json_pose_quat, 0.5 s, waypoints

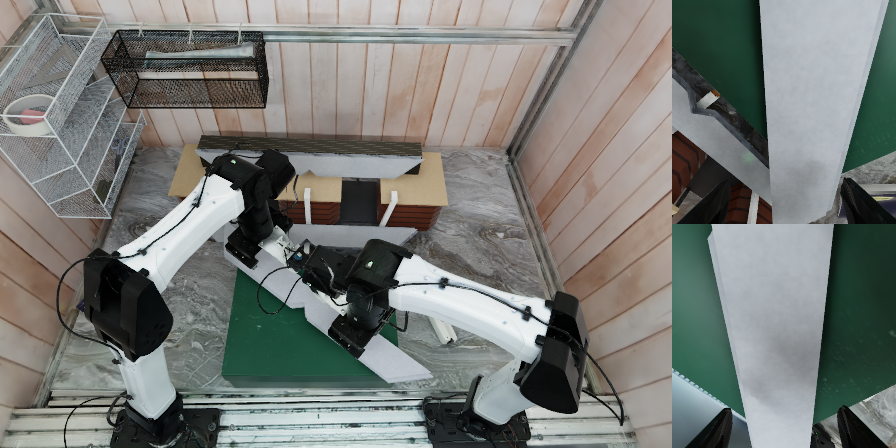R 135 -73 167, 2 0 -100, 77 -64 2, 74. L 306 118 172, 4 -1 -100, -78 62 -4, 73. Camera -123 -11 898, 56 -2 -83, -2 -100 1
{"right": {"position": [0.135, -0.073, 0.167], "rotation": [0.006, 0.906, 0.423, 0.011], "gripper": 0.074}, "left": {"position": [0.306, 0.118, 0.172], "rotation": [0.016, -0.434, 0.900, -0.016], "gripper": 0.073}}

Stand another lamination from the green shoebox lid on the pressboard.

{"right": {"position": [0.126, -0.080, 0.173], "rotation": [0.000, 0.906, 0.422, 0.002], "gripper": 0.073}, "left": {"position": [0.292, 0.123, 0.173], "rotation": [-0.002, -0.426, 0.905, 0.007]}}
